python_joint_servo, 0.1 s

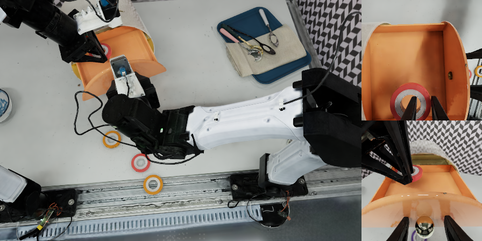R joints 75 87 48 13 53 20, 235 38 211, 91 31 -26, 32 -95 1, 50. L joints -28 94 99 -75 19 41, 289 89 247, 11 -44 -89, -96 -29 3, 18. Camera -109 -67 713, 42 -3 -91, -9 -100 -1
right.servo_j([1.306, 1.514, 0.840, 0.230, 0.928, 0.352])
right.gripper.move(0.050)
left.servo_j([-0.494, 1.646, 1.722, -1.312, 0.332, 0.715])
left.gripper.move(0.018)

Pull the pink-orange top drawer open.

right.servo_j([1.306, 1.519, 0.839, 0.232, 0.928, 0.346])
left.servo_j([-0.538, 1.740, 1.771, -1.334, 0.250, 0.694])
left.gripper.move(0.015)
